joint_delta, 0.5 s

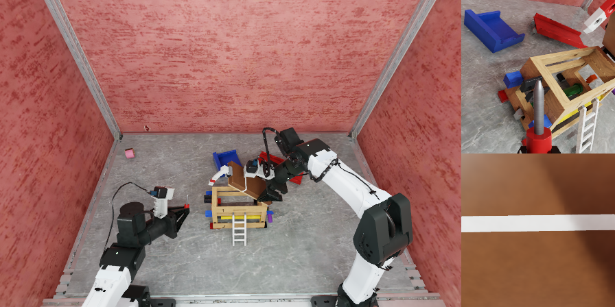R joints 24 104 92 -61 -34 -61, 325 -58 184, -1 60 -80, 100 1 -1, 82. L joints -5 42 20 -5 35 -10, 252 184 171, 66 -64 -38, -50 -76 41, 14. Camera -101 51 885, 63 -2 -77, -1 -100 1

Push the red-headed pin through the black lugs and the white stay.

R560551590423632537459 L500500500500500500486
